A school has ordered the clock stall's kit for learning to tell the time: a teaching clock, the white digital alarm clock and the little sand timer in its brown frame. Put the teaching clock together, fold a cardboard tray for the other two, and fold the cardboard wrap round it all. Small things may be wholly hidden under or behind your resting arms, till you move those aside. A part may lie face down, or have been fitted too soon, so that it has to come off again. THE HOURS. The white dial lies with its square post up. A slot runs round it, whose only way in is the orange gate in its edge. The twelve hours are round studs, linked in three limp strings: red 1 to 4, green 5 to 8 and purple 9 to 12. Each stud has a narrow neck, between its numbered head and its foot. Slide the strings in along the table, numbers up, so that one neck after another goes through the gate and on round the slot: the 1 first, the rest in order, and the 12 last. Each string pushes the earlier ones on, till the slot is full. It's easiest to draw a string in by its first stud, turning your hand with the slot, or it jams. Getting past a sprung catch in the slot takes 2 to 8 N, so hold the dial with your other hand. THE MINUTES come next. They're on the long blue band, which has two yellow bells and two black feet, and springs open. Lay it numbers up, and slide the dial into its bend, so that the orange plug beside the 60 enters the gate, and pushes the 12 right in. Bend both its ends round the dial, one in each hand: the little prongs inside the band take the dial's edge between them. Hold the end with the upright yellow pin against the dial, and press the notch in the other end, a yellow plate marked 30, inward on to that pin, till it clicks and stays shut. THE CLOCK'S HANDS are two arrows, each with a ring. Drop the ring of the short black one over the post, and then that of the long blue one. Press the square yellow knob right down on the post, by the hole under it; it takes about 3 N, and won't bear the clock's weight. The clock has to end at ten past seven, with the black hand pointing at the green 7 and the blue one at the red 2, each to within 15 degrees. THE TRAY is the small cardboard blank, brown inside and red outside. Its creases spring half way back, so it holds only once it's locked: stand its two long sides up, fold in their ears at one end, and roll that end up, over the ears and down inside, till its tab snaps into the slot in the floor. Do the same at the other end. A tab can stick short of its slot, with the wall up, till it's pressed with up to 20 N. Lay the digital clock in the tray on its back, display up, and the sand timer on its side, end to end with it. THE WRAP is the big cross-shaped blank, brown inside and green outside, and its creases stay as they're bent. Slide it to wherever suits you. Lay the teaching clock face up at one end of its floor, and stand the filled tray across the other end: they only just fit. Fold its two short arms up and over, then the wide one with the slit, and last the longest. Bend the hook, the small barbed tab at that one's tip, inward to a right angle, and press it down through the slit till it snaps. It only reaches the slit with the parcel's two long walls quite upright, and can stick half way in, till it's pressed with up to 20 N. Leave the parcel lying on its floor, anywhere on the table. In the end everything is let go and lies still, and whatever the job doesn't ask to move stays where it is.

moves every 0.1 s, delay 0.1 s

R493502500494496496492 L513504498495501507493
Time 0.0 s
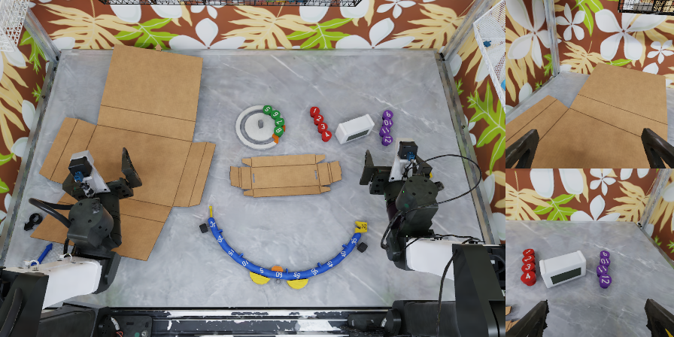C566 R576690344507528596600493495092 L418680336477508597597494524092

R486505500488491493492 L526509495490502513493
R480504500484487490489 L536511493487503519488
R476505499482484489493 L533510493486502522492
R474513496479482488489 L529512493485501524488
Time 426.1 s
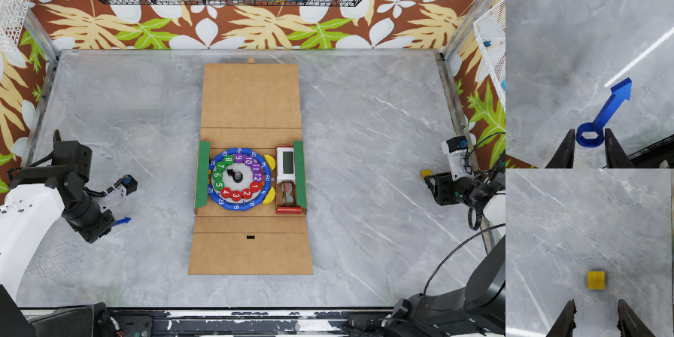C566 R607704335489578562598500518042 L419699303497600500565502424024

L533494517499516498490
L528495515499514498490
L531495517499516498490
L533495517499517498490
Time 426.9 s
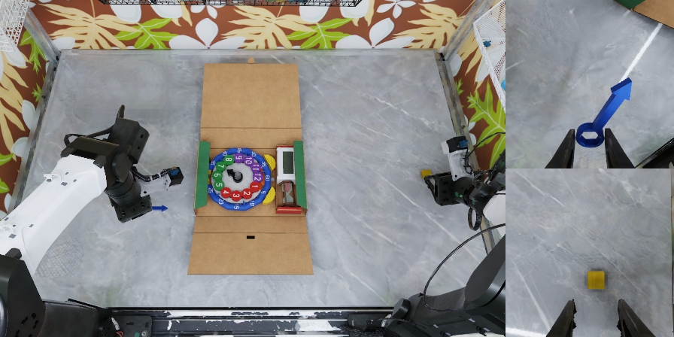C566 R607704335489578562598500518042 L437696313498600501539502408024

L532496516498519497490
L533496515498520498490
L529497514498517498490
L533497514498519498490
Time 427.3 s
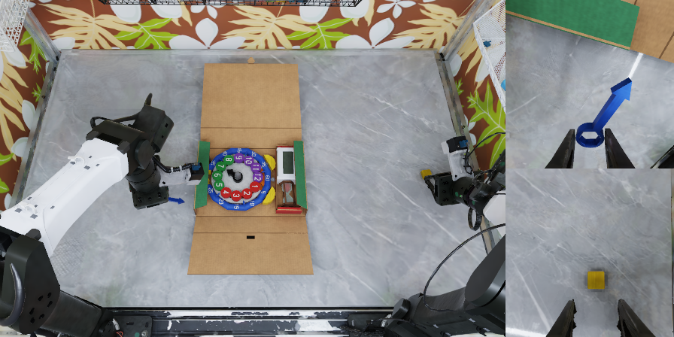C566 R607704335489578562598500518042 L448693318500600502521502402024

L534497514497520498490
L530498513497518498490
L533498513497519498490
L534498513497521498490
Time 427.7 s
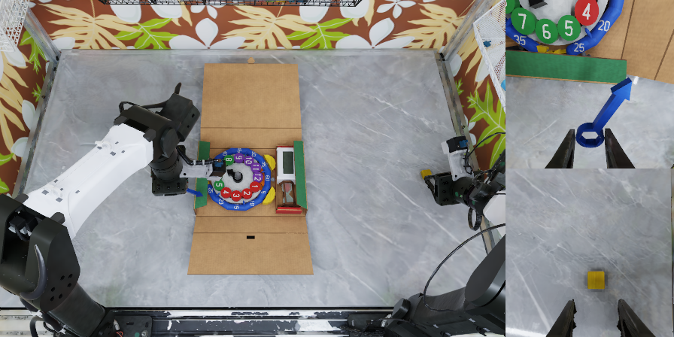C566 R607704335489578562598500518042 L458691324501600502502502400024

L530498512497518498490
L532499512497520498490
L533499512497521499490
L529499511497519499490
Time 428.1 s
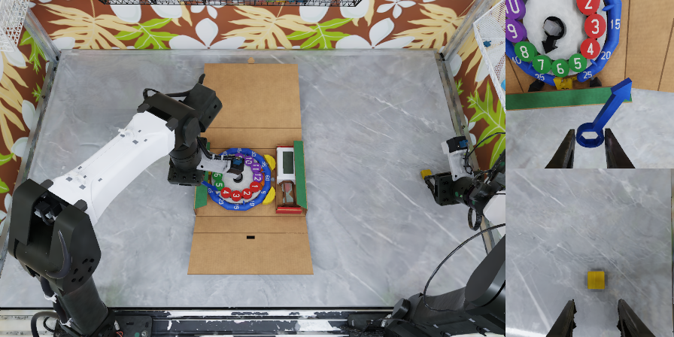C566 R607704335489578562598500518042 L467689329502600502486502401024

L532500511497520499490
L532500511496521499490
L528502510496519499490
L529509508496520499490
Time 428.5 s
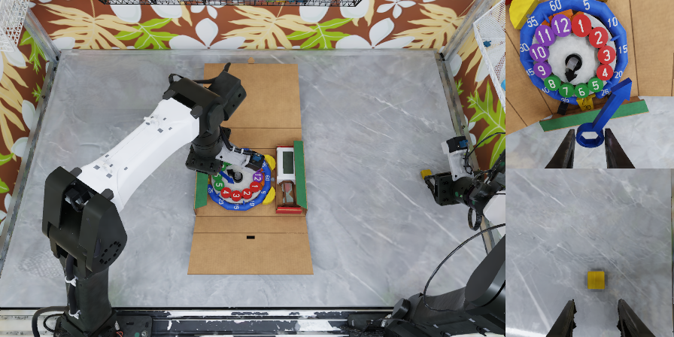C566 R607704335489578562598500518042 L478687335503600503468504405024

L526514505495520500490
L526516507496519500490
L518514504496514500490
L509518499496512500490
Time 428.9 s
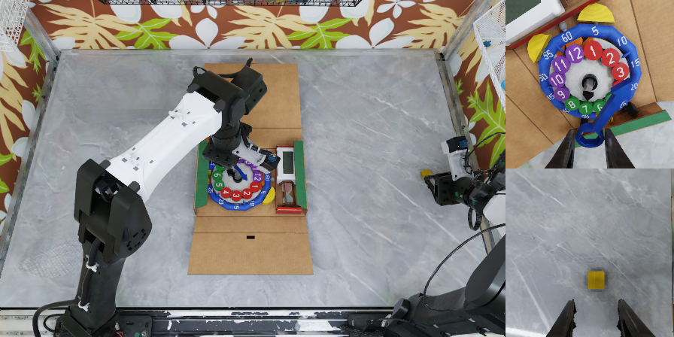C566 R607704335489578562598500518042 L486690338503600502453503412024

L504519498496511499490
L503522498496511499490
L504523499497510499490
L505522501498509498490
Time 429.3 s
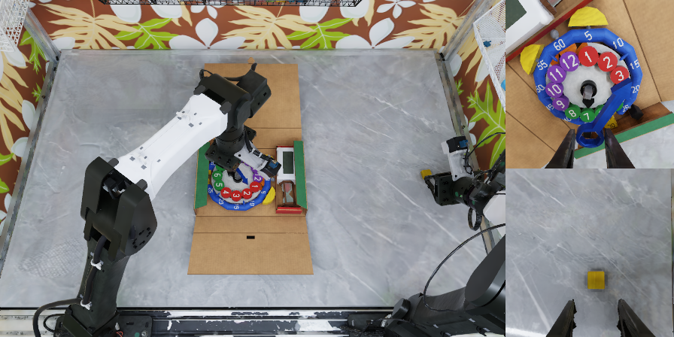C566 R607704335489578562598500518042 L486692337502600500446501416024

L506519501498507498490
L506518501498507498490
L506518502498507498490
L505520500498507498490
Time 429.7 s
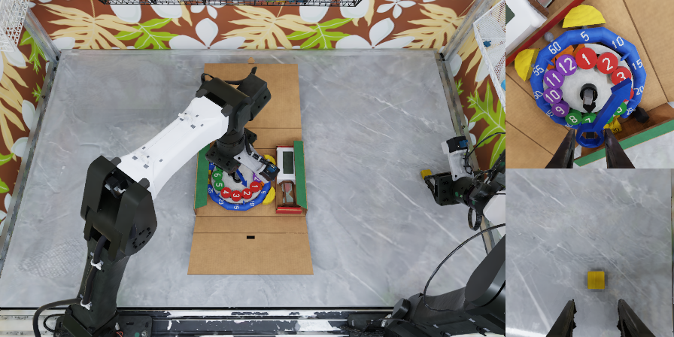C566 R607704335489578562598500518042 L486695338503600500442502418024

L505520500497506498490
L505517500497505499490
L506513501498504498490
L505512500498503499490
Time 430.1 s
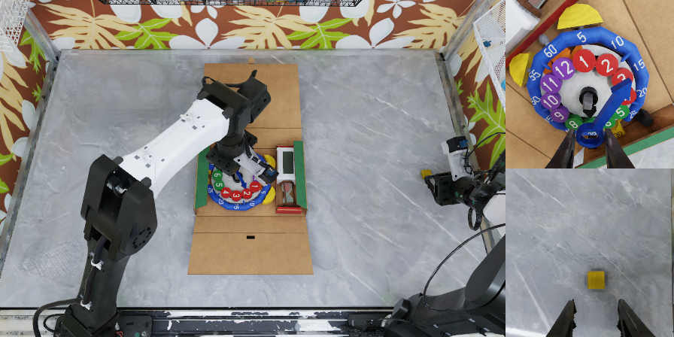C566 R607704335489578562598500518042 L486697338503600500440501420024

L505512500498502499490
L504512499497502499490
L504512500497502499490
L503510500498502499490
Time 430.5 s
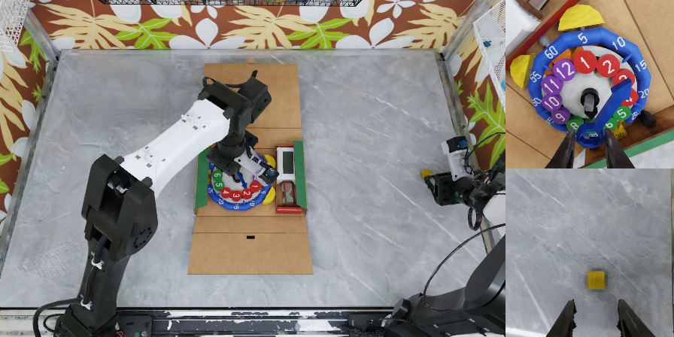C566 R607704335489578562598500518042 L487698338503600499439501421024

L502506500
L502501500
hold
hold
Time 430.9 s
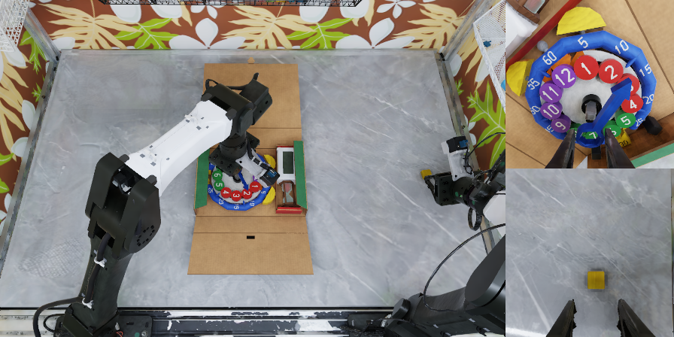C566 R607704335489578562598500518042 L488700338504600498438501422024

hold
hold
hold
hold
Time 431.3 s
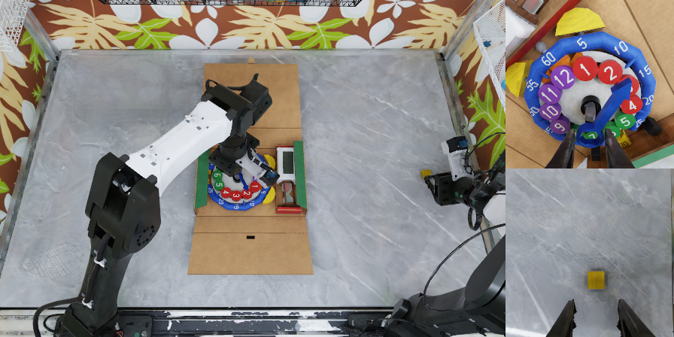C566 R607704335489578562598500518042 L487700337504600498438501422024

hold
L500502500501499500490
L501504500501498501490
L502505500502497501490
L503504502502497500490
L501506502502498500490
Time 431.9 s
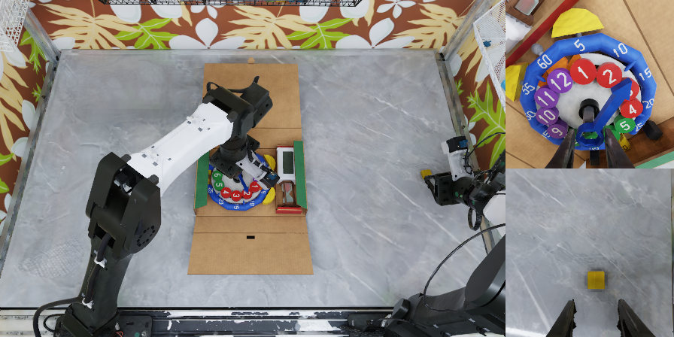C566 R607704335489578562598500518042 L488702337504600497438500421024

L500503503
L500502503
L500499504502498500490
L500498504
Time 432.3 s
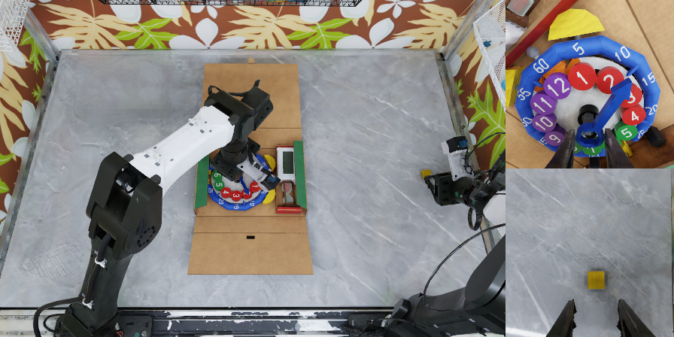C566 R607704335489578562598500518042 L488704337504600498438500421024

L500498503
L500498503
L499498503
L500498503
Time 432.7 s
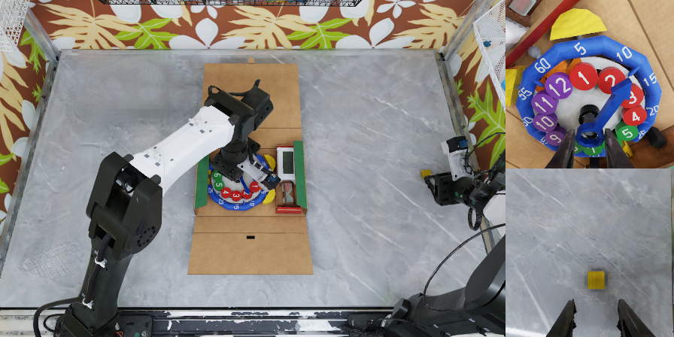C566 R607704335489578562598500518042 L488704337504600498439501421024

L500498502
L500498502
L500498502
L501498502
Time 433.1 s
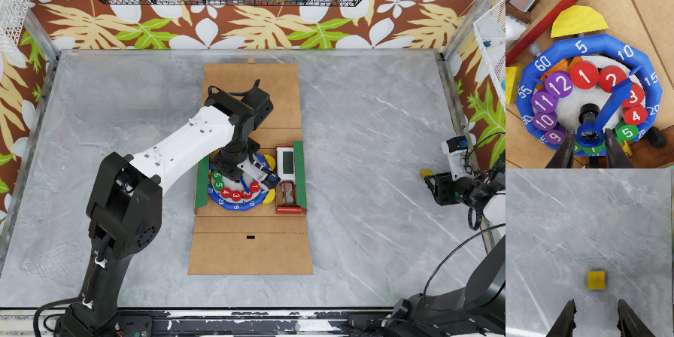C566 R607704335489578562598500518042 L488704337503600498440501420024

L501498501
L501498501
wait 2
L500499499
L501500498501500501490
L501501498
L500502498
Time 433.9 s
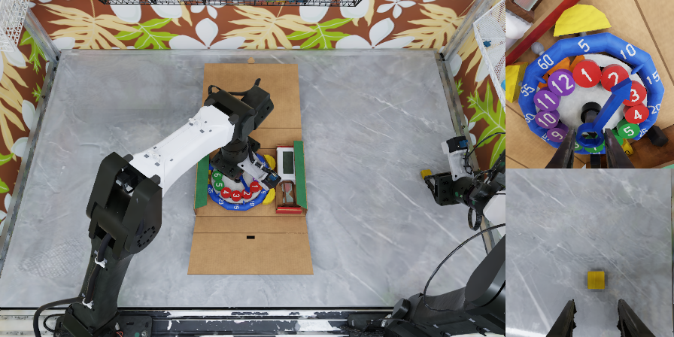C566 R607704335489578562598500518042 L488703337503600500440502420024

L500504498
L499505498
L498507498
L497509497
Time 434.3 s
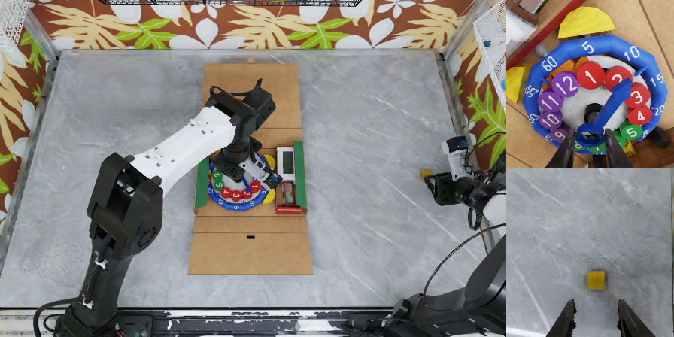C566 R607704335489578562598500518042 L489704338503600501440503420024

L497511496
L497512496
L498510497
L499507498
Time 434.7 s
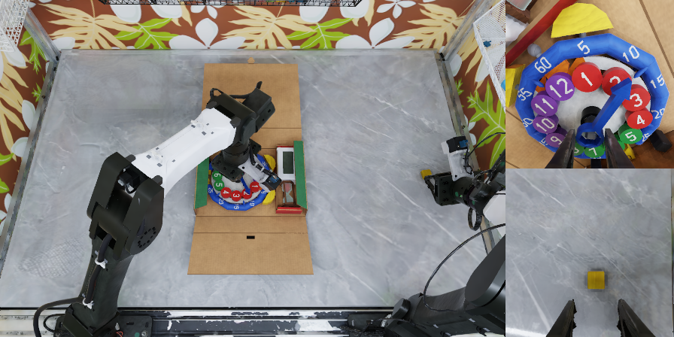C566 R607704335489578562598500518042 L488705337502600500440502420024

L499506498
L499506498
L499506498
L499506498
L499505498
L499504498
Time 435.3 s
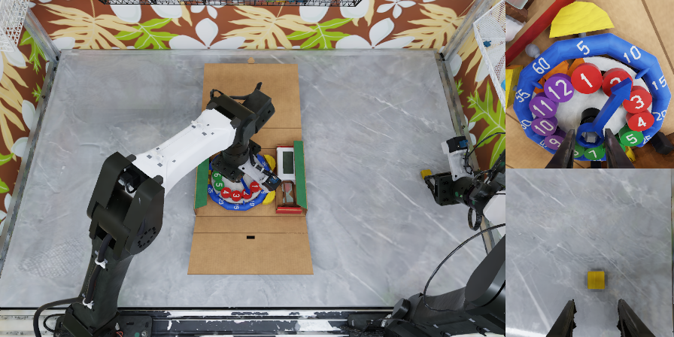C566 R607704335489578562598500518042 L488706337503600500440502420024

L499503498
L499502498
L499501498
hold
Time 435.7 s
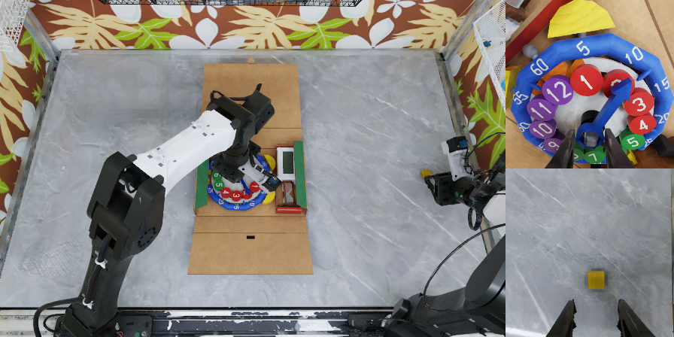C566 R607704335489578562598500518042 L488707337503600500440502420024

hold
R500512507 L500502499
R499523513499502501500 L500504499501500501490
R500526514 L500504499
R500521513 L500502500
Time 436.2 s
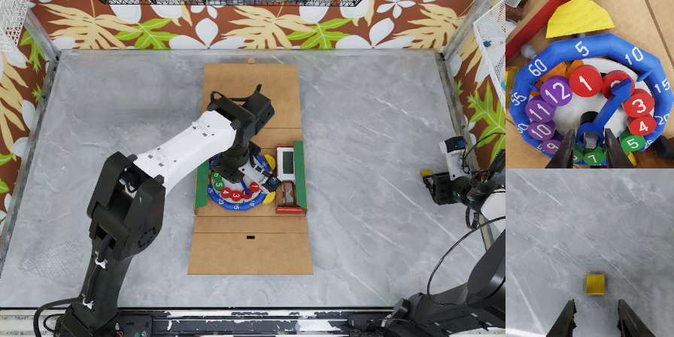C566 R607711338488579560598502518042 L488708337502600501440502420024

R503510510502502499500 L500499500501500500514
R504505508502502498500 L500499500501500500511
R503504505 L500499500501500500509
R501504502 L500498501
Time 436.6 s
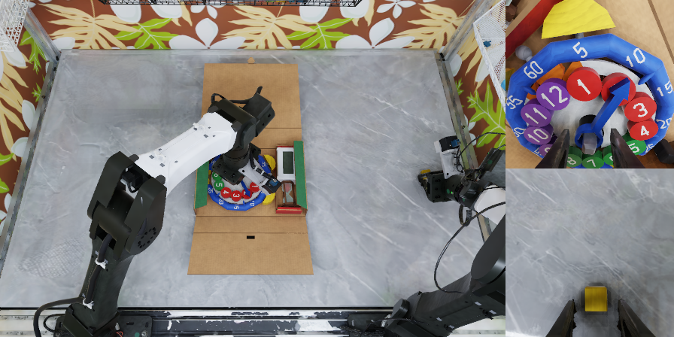C566 R607711340489578562599500517042 L488708337502600500440501420035

R500505500 L500491501
R500505500 L500485501
R500505499499501500492 L500475501
R500505499499501500492 L500466501
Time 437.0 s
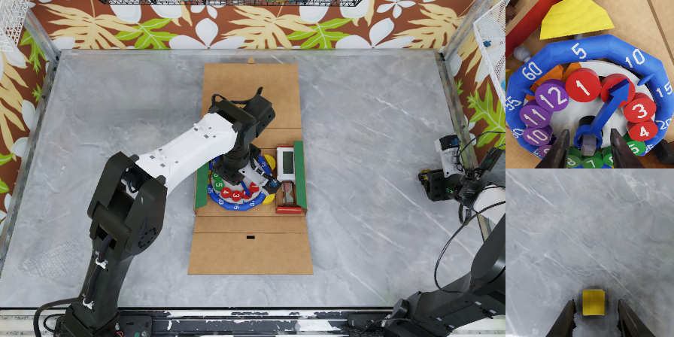C566 R608712340490578562599500516036 L488706337502600501440502420035

R500504499499500500461 L500462501
R500502499500500500465 L498463498
R500501500500500500480 L492472489498493497500
R499501499500500500480 L488480480497485494500
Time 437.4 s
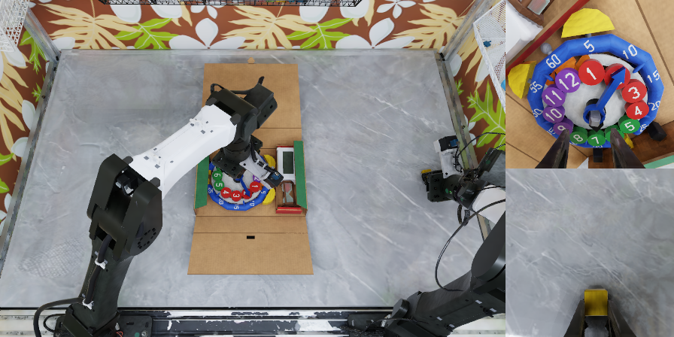C566 R608713340490578562599500516021 L488699336502600501442502419035

R499496499499500501480 L484487474495479491494
R499491499 L488490475495476488494
R499481499 L492492480496474486493
R499471499 L493493483496473485500
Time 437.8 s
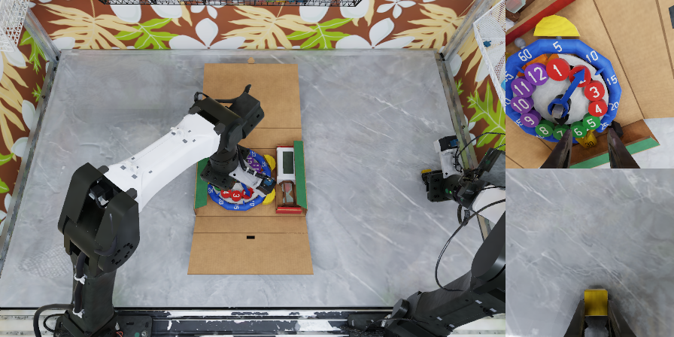C566 R607712340489579560599501516021 L481698325509600496461500408027

R487468494 L496493486496475486494
R476467490 L499492489496478487500
R465473484 L501492492496480487500
R471484483 L502494495497485490500
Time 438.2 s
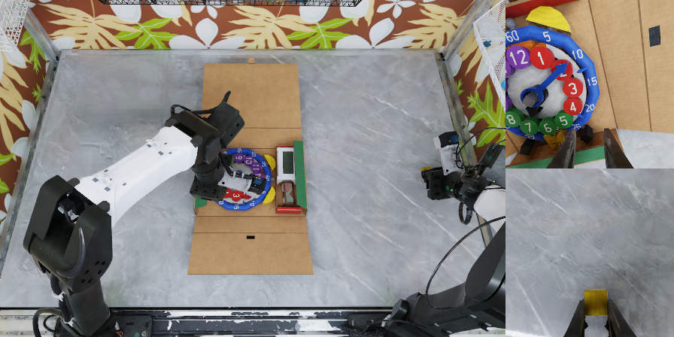C566 R601704338489578562598500517021 L479697320517598494479498402022

R473488482 L500494494497486490500
R472487483 L499493493496486490500
R466484480 L496493489495485490500
R474484485 L499492493496487491500
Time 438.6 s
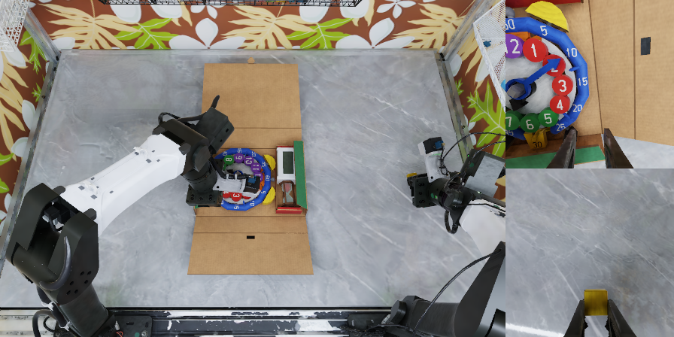C566 R590702332488579561598501519021 L477698316523597493492494400022

R476485485501503500490 L499493493496487491494
R474487482500504500490 L499494492496486491494
R466487478499503500490 L496494489494485491500
R475487483499503500490 L498493493496488492500
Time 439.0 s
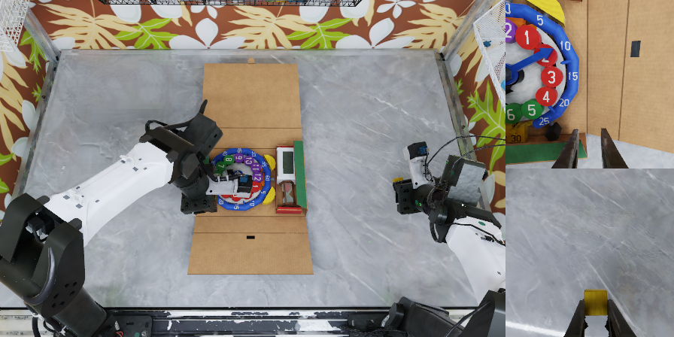C566 R579698327488578561598500520021 L475698311528596491505489401017

R478488484499504500490 L500492494496488491500
R476490482498505500490 L499494492495487491500
R469488478499504500490 L496494489493485491500
R477489482500505500490 L498493493495488492500
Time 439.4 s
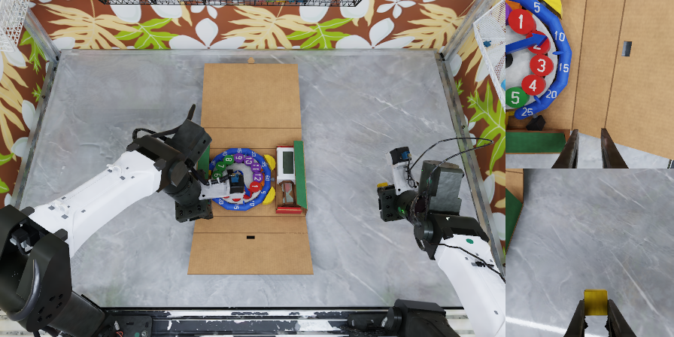C566 R568694322487578561598500521021 L472697308533594490517483403017

R480490483499506500490 L499493493495488491493
R478491482498507500490 L499494492494487491493
R472488480499506499490 L497495489492486491500
R481487486501506500490 L499493493494488492500
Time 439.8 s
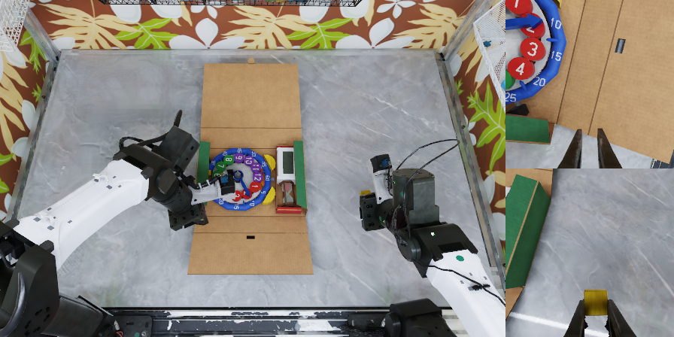C566 R557692316485579559597501523021 L470697304539591488528476407011

R481486494501506500490 L499493492494488491500
R477486500502505500490 L499493491494488491500
R465484502502501500490 L497494488492486491500
R474484505503502500490 L499493493494489492500
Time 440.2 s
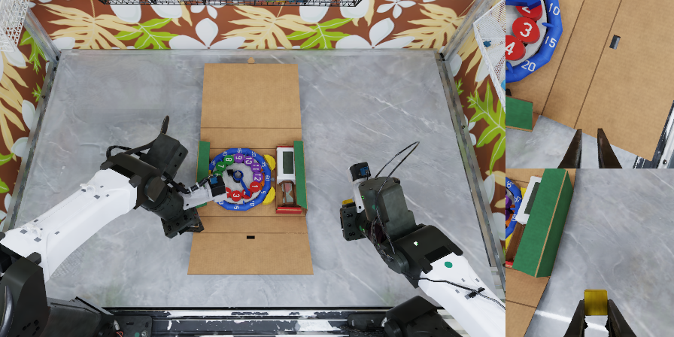C566 R546692312485581556597501525021 L468697299544589487538468413011

R476486512504501500490 L499494493493489492500
R473489518504498501490 L498494492493488492500
R465491523504494501490 L496495488491487492500
R469487521505495502490 L498494491493490492500
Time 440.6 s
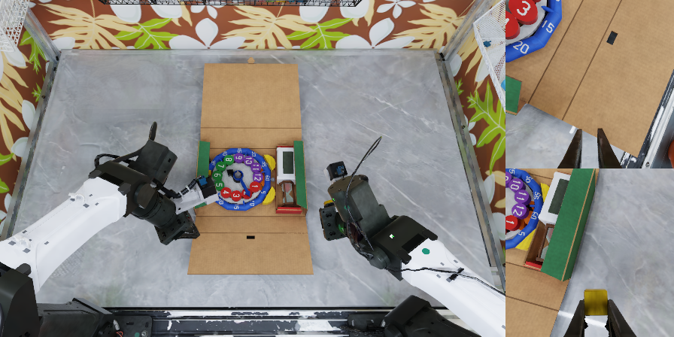C566 R538694313485583553596499529021 L466697296549586486546460421011

R465485524506493504490 L499493491493490492495
R462486525507492504490 L498494490491489492495
R455489527506489504490 L496494487490488492500
R463489522506490504490 L498494490492490493500
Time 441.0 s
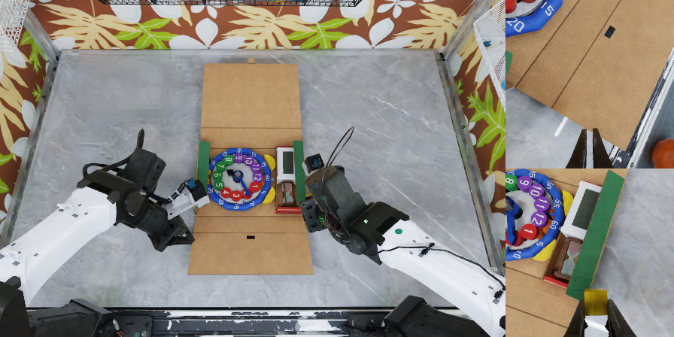C566 R528696318481584552593499536021 L464696292554583485553453429002

R462487523506490504490 L498494488491490493496
R459487524506489505490 L497494487489489493500
R452489526505487504490 L494495485488488492500
R461489522505489504490 L496494488490490493500
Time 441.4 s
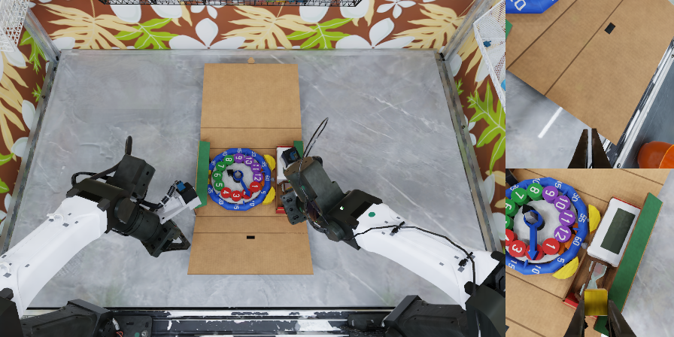C566 R517697323475583550589500545021 L462696289559579485558445439000

R461488521506488504490 L497495486490491493500
R459489522506488505490 L497495486489491493500
R452490524506486505490 L495497483487489492500
R460489520505488504490 L497496487489491493500
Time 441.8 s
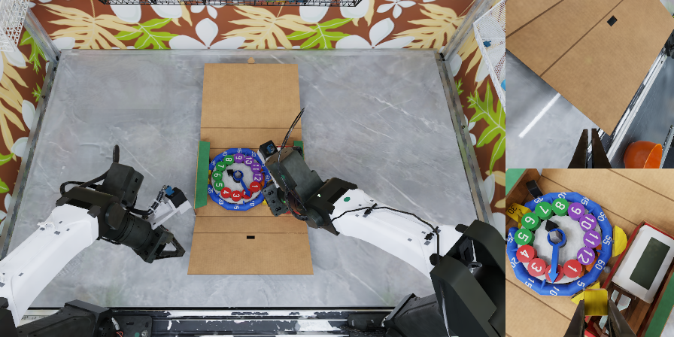C566 R506699329469582548584500554021 L460696285564575484561438451000

R460489520506488504490 L498498487489491493500
R459489521506488504490 L498499488488491493500
R456490522506487505490 L497501487488490493500
R461491519505488504490 L498500489489492493500
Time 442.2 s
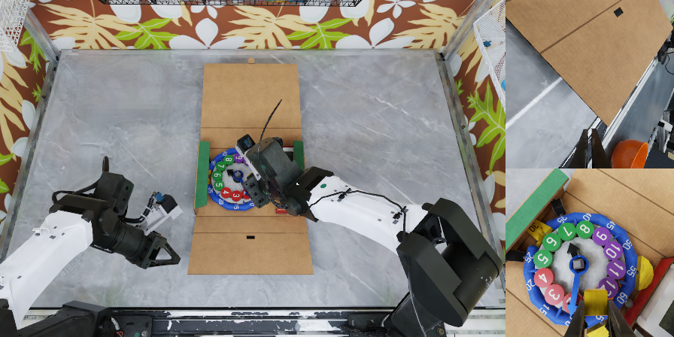C566 R494701334463581545577500564021 L458698281568571482563431465000

R473488513505492504490 L500505491487491493500
R483486509505495504490 L501508494486490492500
R489486506504496503490 L502511495485489493500
R491486506504497503490 L503506499491492494500
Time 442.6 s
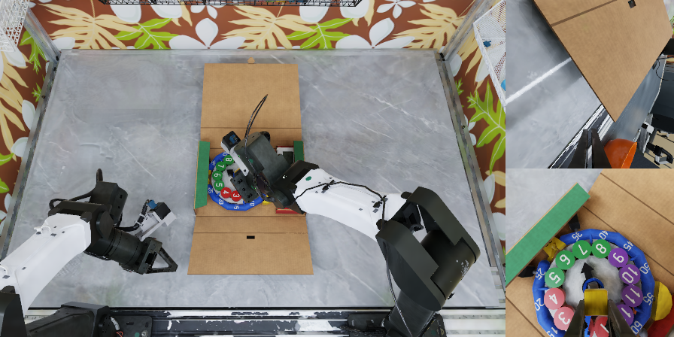C566 R491701335460580544575500567021 L457701278571567479564425480000

R492487506503498503490 L504503503494493494500
R492487506503498503490 L504503504494493494500
R493488506503498503490 L503505503492493494500
R495491504502499502490 L503506502492493494500
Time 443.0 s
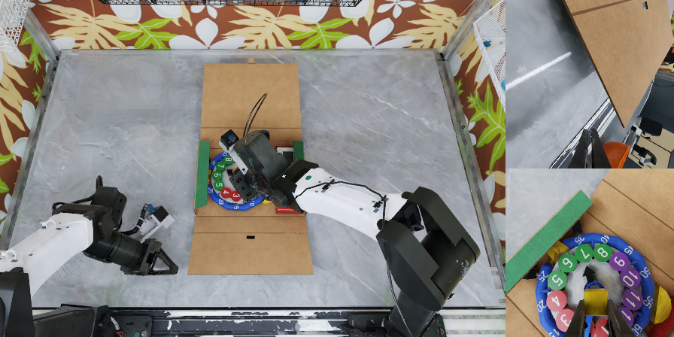C566 R489699336458579545573500568021 L457704278574564478563423489000

R498495502 L503505503493493494500
R499497501 L503505503493493494500
L503502503495495495500
L503499503497496495500
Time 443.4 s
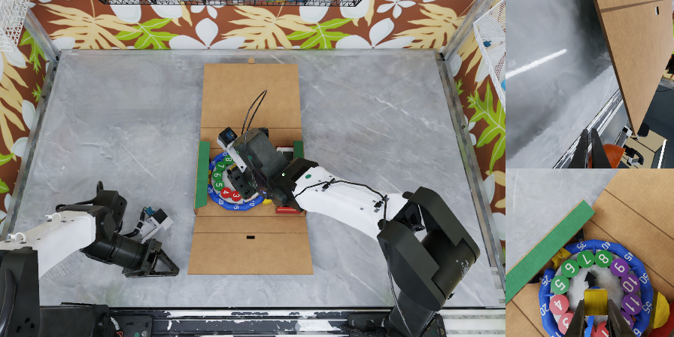C566 R489698337457578545573500568021 L458707278576561477562422498000

L503497503499497495500
L503496502499498496500
L502497501499498496500
L502497501499498496500
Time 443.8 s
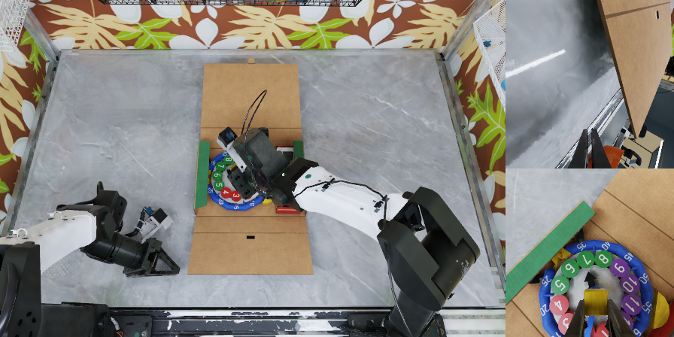C566 R489698337457578545573500568021 L458706279577560478561421498000

L502497500499498497500
L501498500
hold
hold
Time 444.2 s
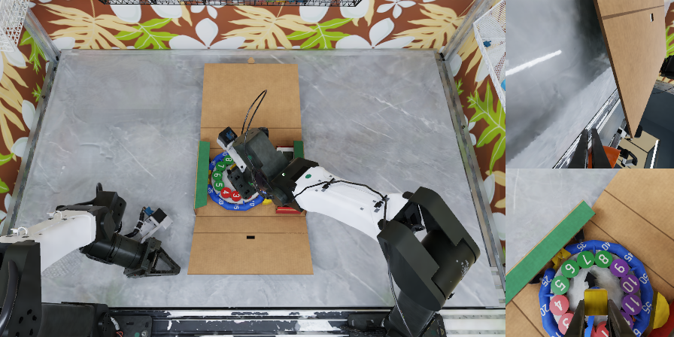C566 R489698337457578545573500568021 L458706279579558479559419500000

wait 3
R501502500501499500490
R502505500
R502507500
R503510499
